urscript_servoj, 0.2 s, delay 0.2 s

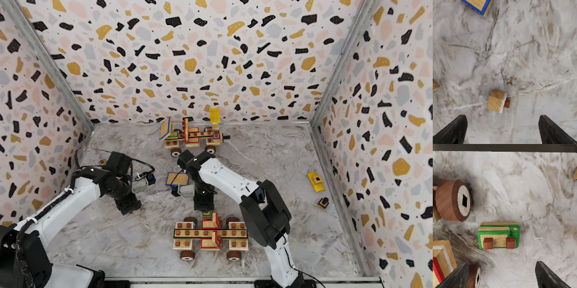R joints 42 116 96 -70 0 -47, 284 -42 84, 1 1 -100, 100 0 1, 75. L joints -16 83 61 -53 1 46, 285 221 112, 24 -7 -97, -86 -48 -18, 77. Camera -118 -107 907, 63 2 -77, 0 -100 -3
servoj([0.7409, 2.0273, 1.6829, -1.2269, -0.0056, -0.8269]) # right
rq_move(52) # right
servoj([-0.2772, 1.4478, 1.0608, -0.9334, 0.0125, 0.7999]) # left
rq_move(45) # left

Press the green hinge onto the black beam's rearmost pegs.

servoj([0.7408, 2.0323, 1.6786, -1.2307, -0.0086, -0.8255]) # right
rq_move(50) # right
